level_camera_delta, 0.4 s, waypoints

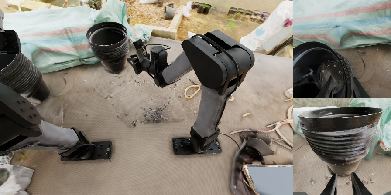R -75 423 495, -76 17 63, 64 1 77, 26. L -491 285 387, -43 69 58, 90 28 33, 30. Camera 555, 1 85 52, 100 -1 0

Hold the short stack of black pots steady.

R484494509500500500499 L615510606505514466501
